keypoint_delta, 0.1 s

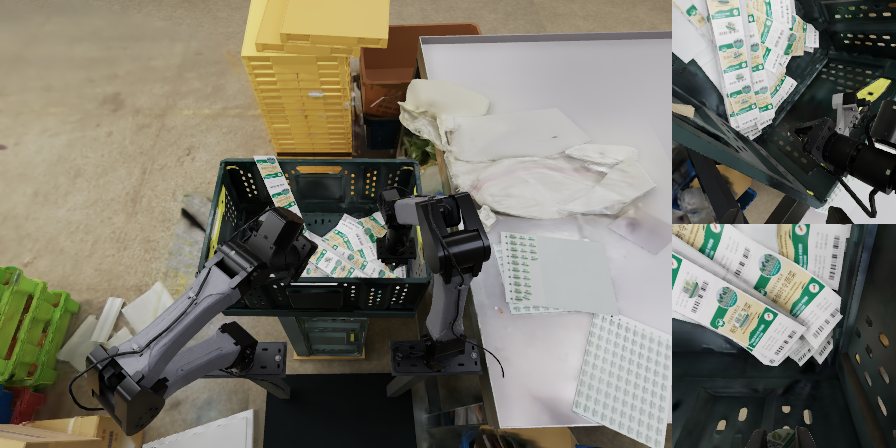R 154 1001 419, 1 99 -14, 100 -1 0, 16. L -68 783 354, 39 81 43, 52 -59 62, 45. Camera 1008, -1 88 48, 100 1 0

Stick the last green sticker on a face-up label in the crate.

R496547493501499496492500495 L493504499497508497487507491
